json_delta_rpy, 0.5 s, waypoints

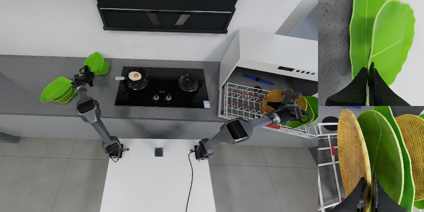R 202 -706 204, 52 -56 -64, -53 -80 28, 5. L 531 523 85, 86 6 -52, 52 1 86, 4. Camera -177 6 865, 48 0 -88, 1 -100 1

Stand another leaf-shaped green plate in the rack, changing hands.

{"right": {"position": {"x": 1.0, "y": -2.1, "z": -5.1}, "rotation": {"roll": 0.5, "pitch": 0.2, "yaw": 0.0}, "grip": 0.00}, "left": {"position": {"x": -10.9, "y": -4.4, "z": 22.4}, "rotation": {"roll": -0.5, "pitch": -1.6, "yaw": 0.5}, "grip": 0.00}}
